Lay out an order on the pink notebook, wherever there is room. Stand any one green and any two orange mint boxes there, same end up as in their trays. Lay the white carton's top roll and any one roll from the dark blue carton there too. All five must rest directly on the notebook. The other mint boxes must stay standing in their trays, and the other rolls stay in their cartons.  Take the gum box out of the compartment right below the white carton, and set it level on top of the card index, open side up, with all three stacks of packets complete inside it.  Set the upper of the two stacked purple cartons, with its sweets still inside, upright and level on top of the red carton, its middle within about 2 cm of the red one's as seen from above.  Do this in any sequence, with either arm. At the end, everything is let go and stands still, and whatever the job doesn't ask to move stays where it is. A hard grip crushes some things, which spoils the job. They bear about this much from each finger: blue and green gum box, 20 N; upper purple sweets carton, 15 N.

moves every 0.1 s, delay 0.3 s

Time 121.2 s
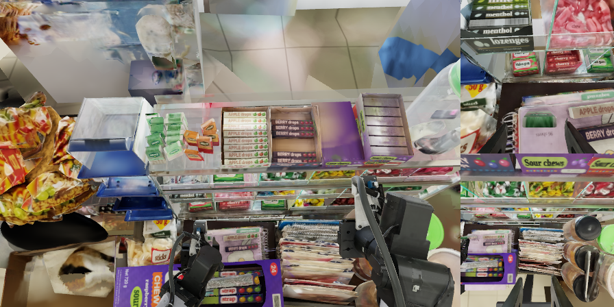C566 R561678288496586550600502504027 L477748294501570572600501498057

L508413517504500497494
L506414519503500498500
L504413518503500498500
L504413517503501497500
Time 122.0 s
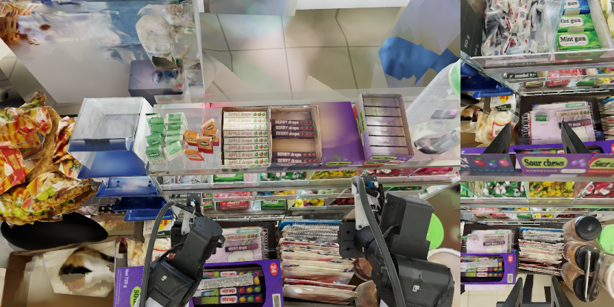C566 R561678288496586550600502504027 L477703300497571570600504500049

L503429516503503496500
L503434521503503496500
L504463525502503497500
L506487524501504497500
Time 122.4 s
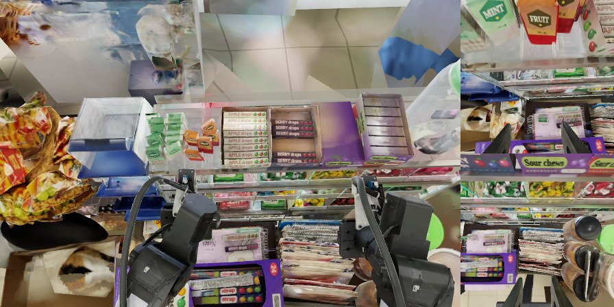C566 R561678288496586550600502504027 L476680304496571570600504501049

L507503519500504497500
L507502517501504497500
L507497510501503497500
L506499507500503497500
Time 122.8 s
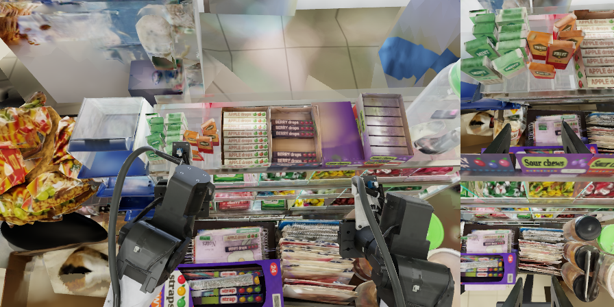C566 R561678288496586550600502504027 L475670313497570571600504501049

L506498507501503497500
L506497507502503497500
L506498507501503497500
L506502506500503498500
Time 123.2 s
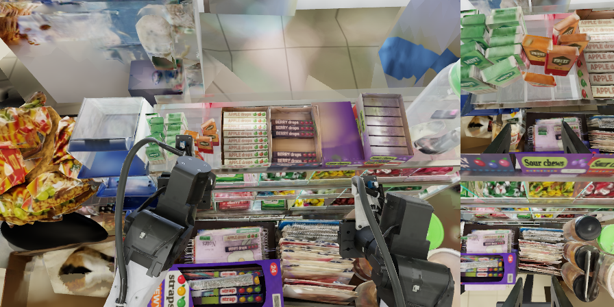C566 R561678288496586550600502504027 L475673317497571571600503501049

L506504507499502498500
L506502505500502498500
L505501503500502497500
L505498501500502497500
